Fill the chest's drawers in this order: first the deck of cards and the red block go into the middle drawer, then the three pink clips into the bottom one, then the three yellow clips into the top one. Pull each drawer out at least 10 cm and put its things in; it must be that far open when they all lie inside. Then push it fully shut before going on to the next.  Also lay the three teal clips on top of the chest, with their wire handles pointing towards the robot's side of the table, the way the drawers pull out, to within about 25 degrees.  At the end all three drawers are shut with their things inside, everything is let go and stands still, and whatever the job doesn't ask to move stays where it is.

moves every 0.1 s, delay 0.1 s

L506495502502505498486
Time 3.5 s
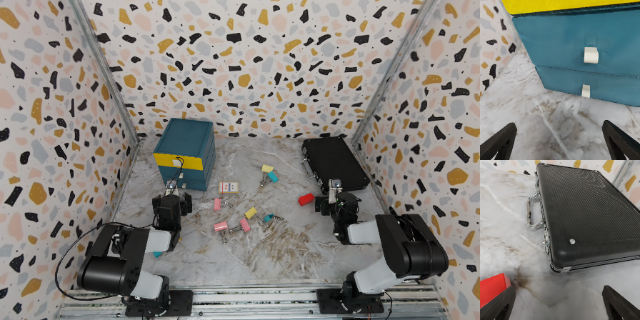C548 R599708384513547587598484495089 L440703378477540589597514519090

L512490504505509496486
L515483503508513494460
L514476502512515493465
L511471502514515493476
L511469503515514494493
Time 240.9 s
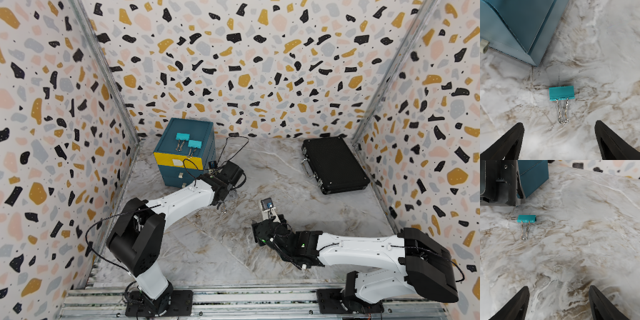C548 R524692348473557578594499533061 L486697377491585553596494527074

L503511514499497505500
L500510511500497505500
L498510508500498505500
L497510507500498505500
L497510507500498505500
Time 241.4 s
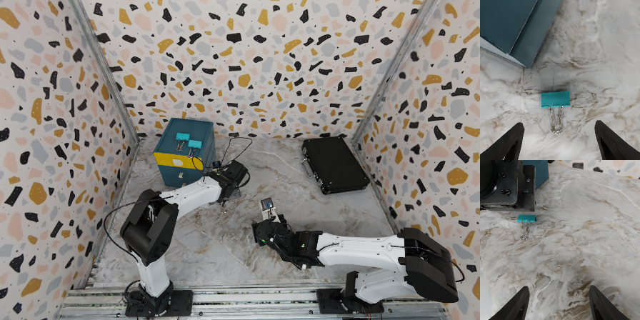C548 R524692348473557578594499533061 L488702380489586551596495528074

L496508506500498505500
L494509505500498506500
L493509504499498506500
L492510503499498506500
L491508502499498506500
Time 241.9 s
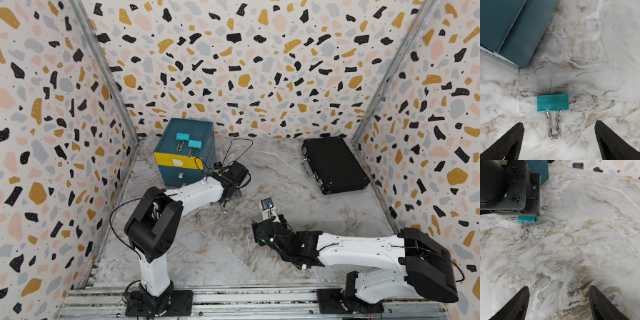C548 R524692348473557578594499533061 L489705381489586550596496529074

L492506501499499506500
L492505500499499506500
L492505500499499506500
L492505500499499506500
L492505499499499506500
L492506499499499506500
L492506499499499506500
L491506499498499507500
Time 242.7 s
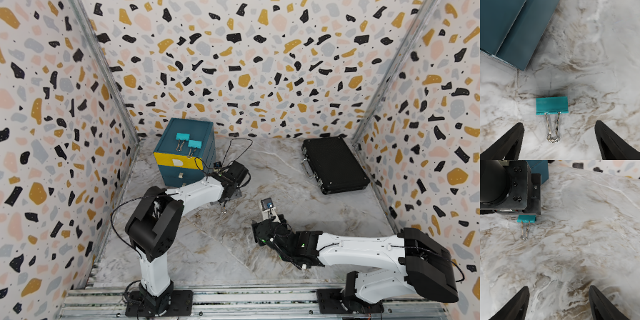C548 R524692348473557578594499533061 L489705382489585551596494529074

L491506498498499507500
L491506498498499507500
L491506498498499507500
L491506498498499507500
L491506498498499507500
L491505498498499506500
L493502499499499505500
L496499500500500503500
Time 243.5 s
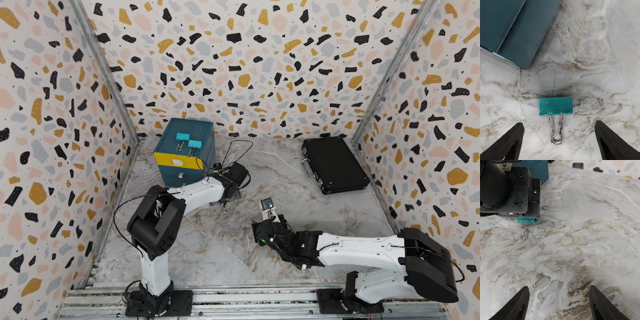C548 R524692348473557578594499533061 L487707381486586549595499530074

L497499500
L498499500
L498499500
L498499500
L498499500
L498499500
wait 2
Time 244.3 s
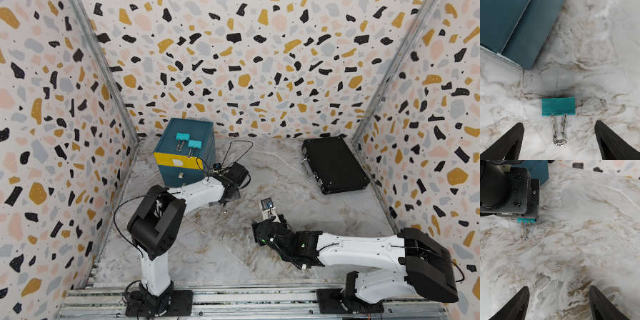C548 R524692348473557578594499533061 L487707381485585550595500530074

hold
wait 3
L502504505502499499500
L504509509503498498500
L502520510503497498500
L500530509502497499500
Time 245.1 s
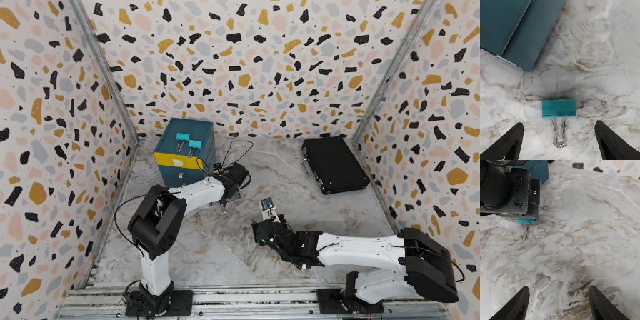C548 R524692348473557578594499533061 L487708383484585551595500530074

L497532507501498500500
L497528507
L498520508502498499500
L499515508
L499513506501499500500
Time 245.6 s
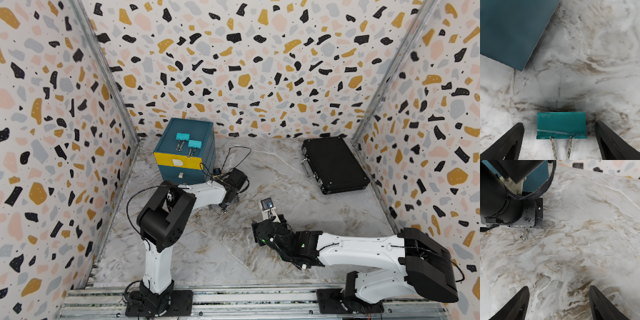C548 R524692348473557578594499533061 L485718384482585550595501532074

L498513503
L499510502
L499507501
L500505501500500500460
L500505501500500500460
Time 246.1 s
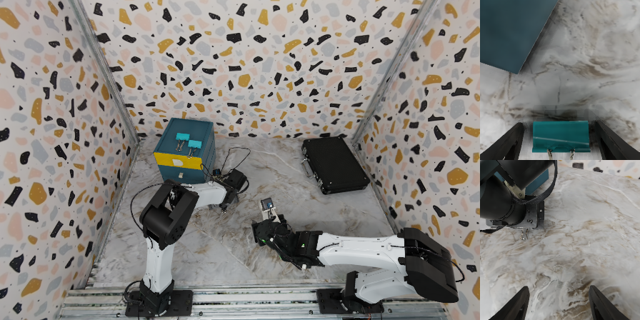C548 R524692348473557578594499533061 L485720385481585550595502532054

L500505500500500500460
L500506500500500500460
L500505500500500500460
L500506500500500500460
L500506500
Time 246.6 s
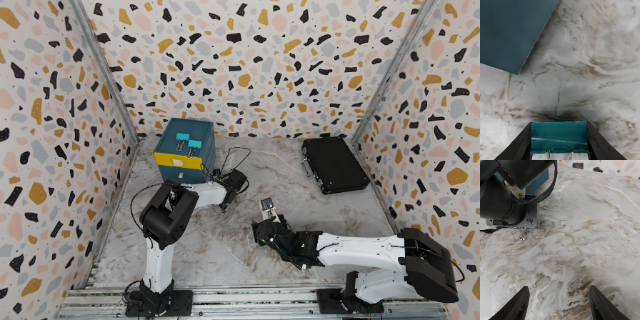C548 R524692348473557578594499533061 L485720385481585550595502532049

L500506500
L500505500
L500506500
L499506499
L499505499
L497499494497501501490
L496492490494502503490
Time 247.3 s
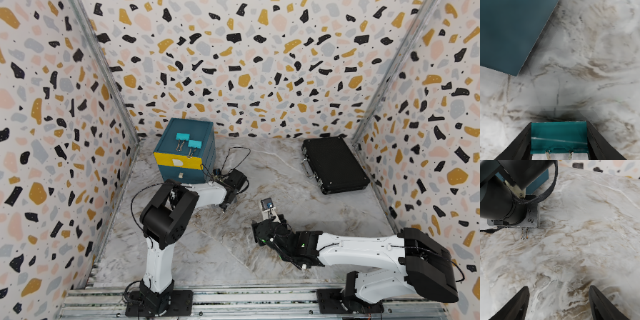C548 R524692348473557578594499533061 L485720386481584551595501532049

L499470493497506502490
L503447498501510501490
L506426501507515499490
L510413504513519497490
L509413502514522497490
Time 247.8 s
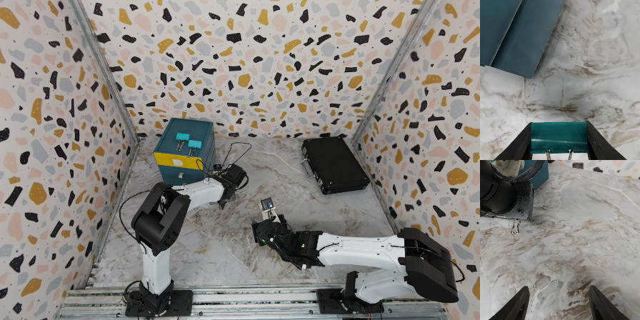C548 R524692348473557578594499533061 L484704385484582555597504522049

L508418499513524498490
L509422498512526499490
L510421499512527499490
L511417501514528497490
L510415502515529496490
